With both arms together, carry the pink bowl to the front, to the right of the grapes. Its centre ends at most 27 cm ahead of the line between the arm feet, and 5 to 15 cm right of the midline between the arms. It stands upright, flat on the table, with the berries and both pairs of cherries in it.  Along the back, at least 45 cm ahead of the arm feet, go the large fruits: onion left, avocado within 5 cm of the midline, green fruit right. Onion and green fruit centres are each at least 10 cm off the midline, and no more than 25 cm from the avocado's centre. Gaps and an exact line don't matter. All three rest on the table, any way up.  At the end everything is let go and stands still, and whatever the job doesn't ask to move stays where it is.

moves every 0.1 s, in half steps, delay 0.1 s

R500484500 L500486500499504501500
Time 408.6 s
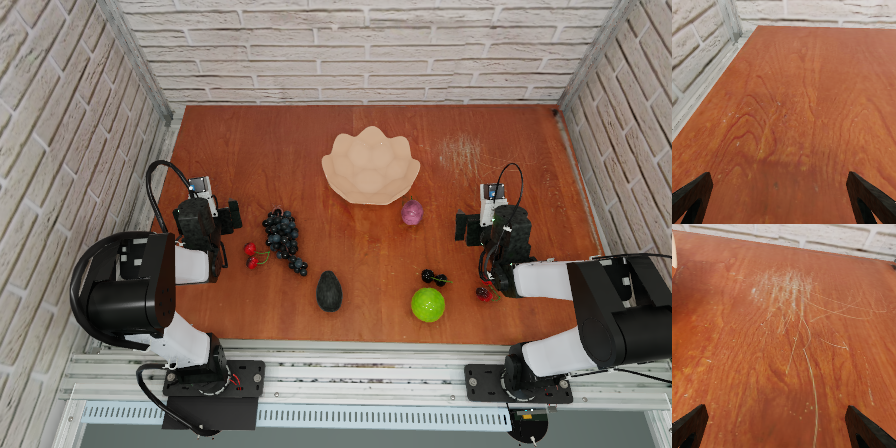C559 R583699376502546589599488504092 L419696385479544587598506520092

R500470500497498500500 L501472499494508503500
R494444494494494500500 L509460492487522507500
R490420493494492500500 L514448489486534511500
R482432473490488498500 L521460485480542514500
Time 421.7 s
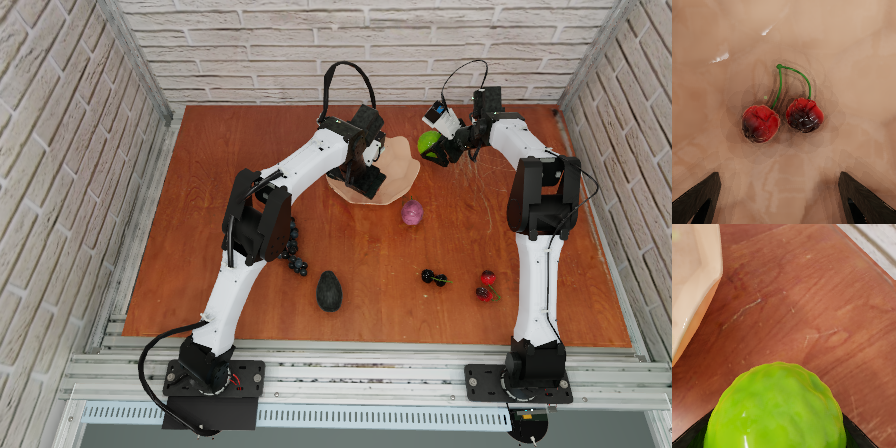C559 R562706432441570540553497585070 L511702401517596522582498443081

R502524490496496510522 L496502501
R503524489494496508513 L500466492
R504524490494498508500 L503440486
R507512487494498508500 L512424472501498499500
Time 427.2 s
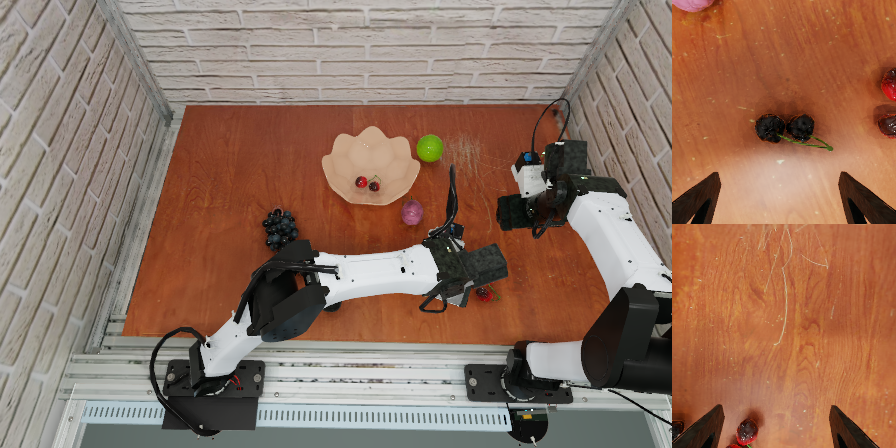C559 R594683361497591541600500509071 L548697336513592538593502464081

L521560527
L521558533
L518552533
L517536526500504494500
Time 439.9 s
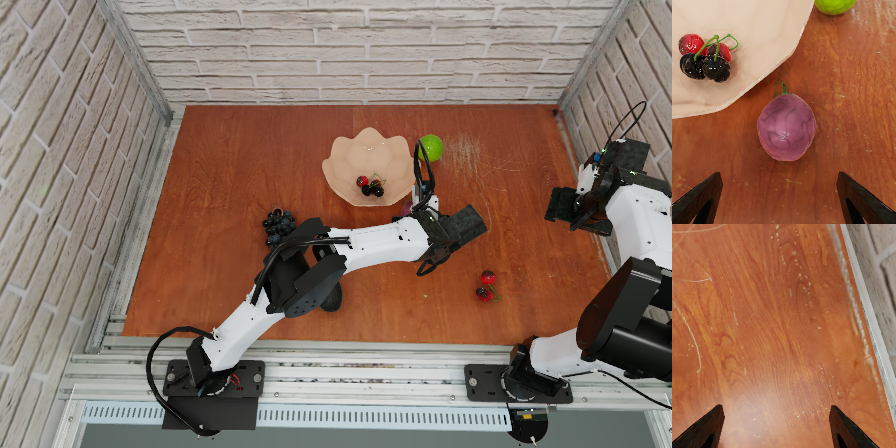C559 R621684359514591538594500466071 L541699372497570571600502502078

L504488493513494499500
L503482497511494500500
L500482500511494500500
L499482499508494500500
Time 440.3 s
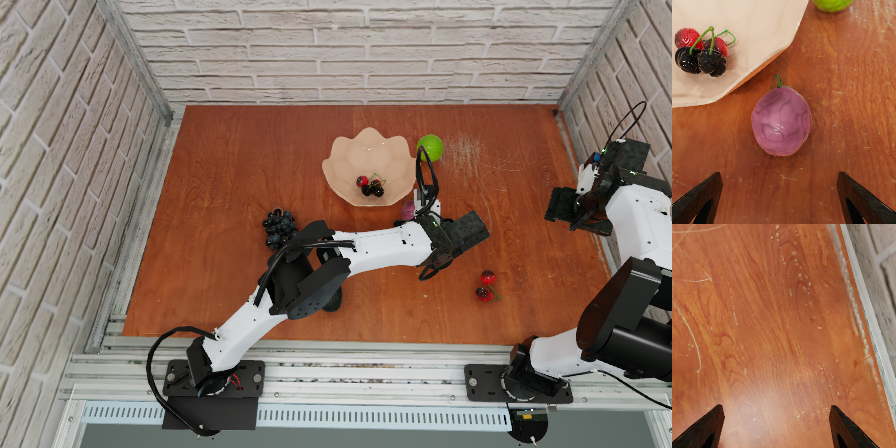C559 R621684359514591538594500466071 L542700371497569572600502503078

L499482499508496500500
L500480497508496500500
L500482497507496501500
L501484499506498500500
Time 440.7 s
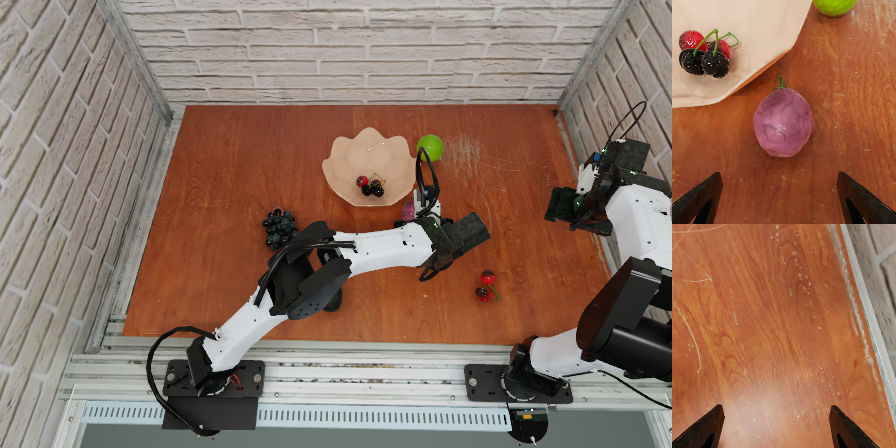C559 R621684359514591538594500466071 L542700371496567574600502504078

L499490501
L496498501
L496500501
hold
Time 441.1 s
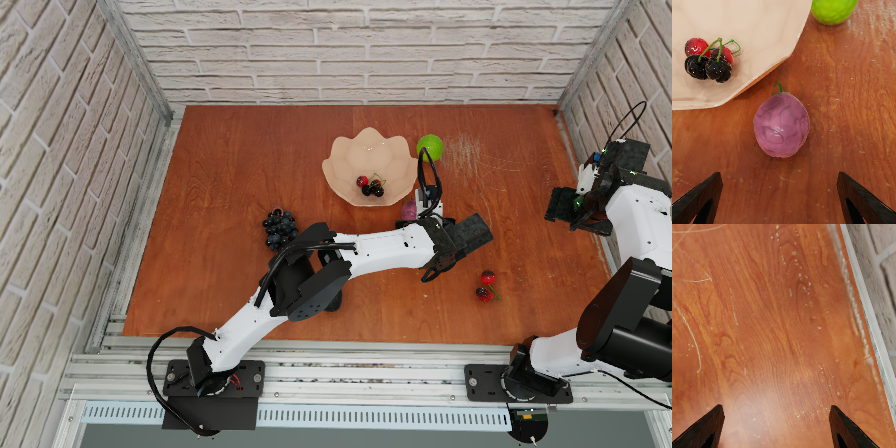C559 R621684359514591538594500466071 L542698371495566575600502505078

hold
L497508514
L498514527
L501530544
L501544561
L501552566
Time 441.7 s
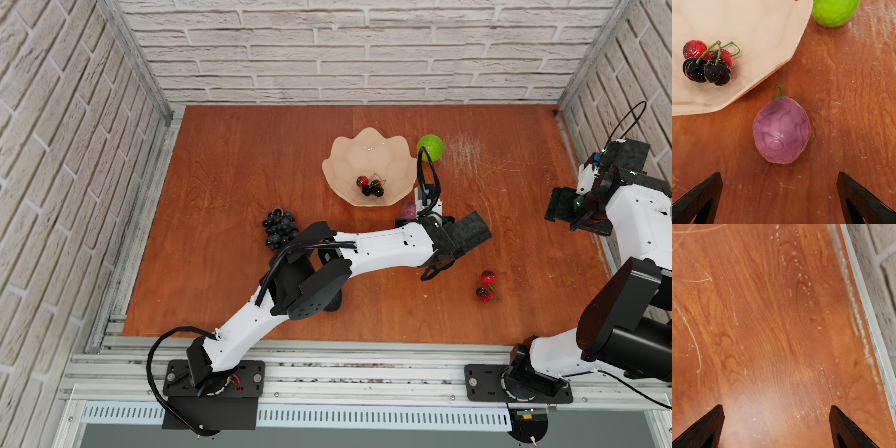C559 R621684359514591538594500466071 L542700373495565576600502506078

L505548559
L514532543497506497500
L519520531497506494500
L521510519497506494495
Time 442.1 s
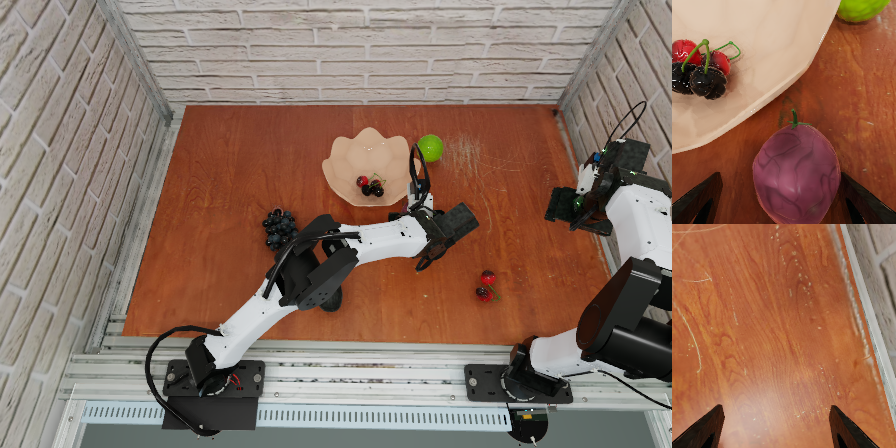C559 R621684359514591538594500466071 L539707382491565575600504508078

L518508513497506494495
L514508509496506496494
L513508507496506496494
L513510507496504496494
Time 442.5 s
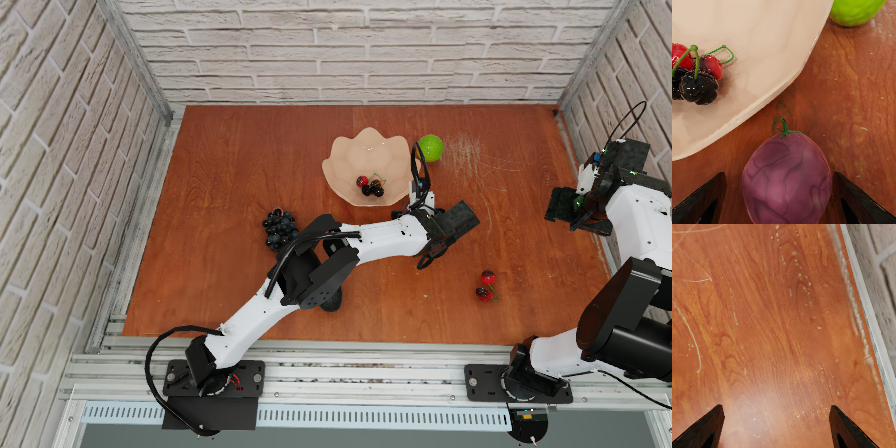C559 R621684359514591538594500466071 L540707383492565576600504507071

L510510507496504496494
L510508507497504497494
L504506504497502497494
L504502501499502499494
